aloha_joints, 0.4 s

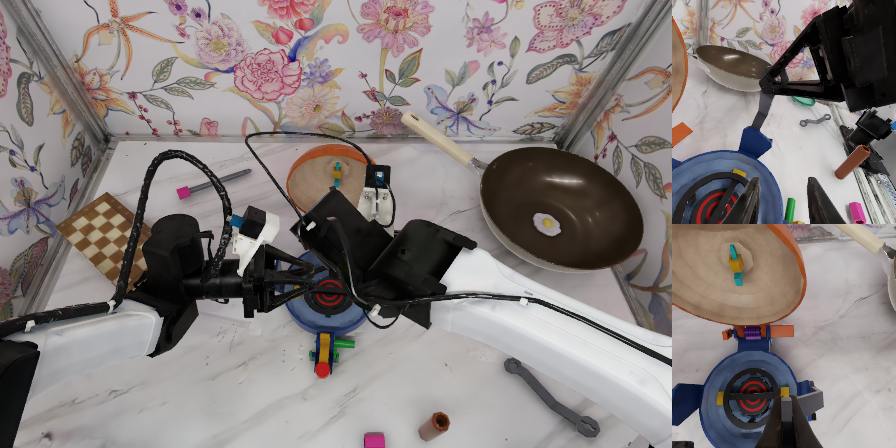R joints 52 97 85 -50 36 48, 325 -49 203, 71 -7 -70, -10 -100 0, 6. L joints -19 93 36 43 65 -8, 288 45 168, 10 -99 -11, -93 -13 35, 35. Camera 8 8 696, 58 -1 -81, 0 -100 1
[-0.329, 1.619, 0.620, 0.742, 1.130, -0.137, 0.37, 0.908, 1.685, 1.483, -0.866, 0.637, 0.835, 0.06]

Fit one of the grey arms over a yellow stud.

[-0.329, 1.619, 0.620, 0.742, 1.130, -0.137, 0.38, 1.034, 1.567, 1.262, -0.742, 0.761, 0.952, 0.05]
